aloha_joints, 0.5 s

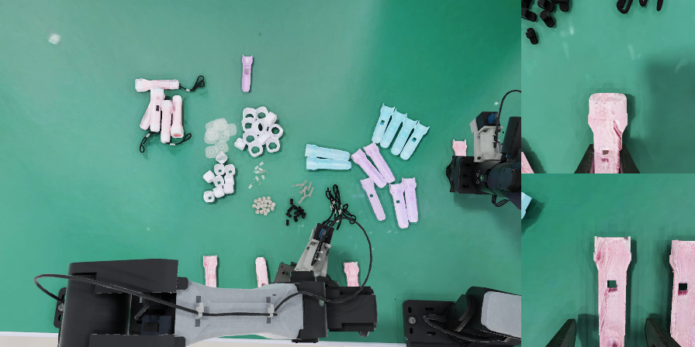R joints -11 85 33 -16 -4 -10, 283 -351 17, 38 0 -92, 1 -100 0, 56. L joints -88 109 64 -39 -19 -70, 68 -31 18, 33 -7 -94, -29 -96 -2, 19. Camera 17 39 819, 30 2 -95, 3 -100 -1
[-1.529, 1.905, 1.118, -0.688, -0.330, -1.214, 0.20, -0.186, 1.479, 0.577, -0.282, -0.075, -0.179, 0.61]

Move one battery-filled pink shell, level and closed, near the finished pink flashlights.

[-1.500, 1.788, 1.148, -0.826, -0.326, -1.184, 0.06, -0.129, 1.325, 0.659, -0.520, -0.056, -0.133, 0.60]
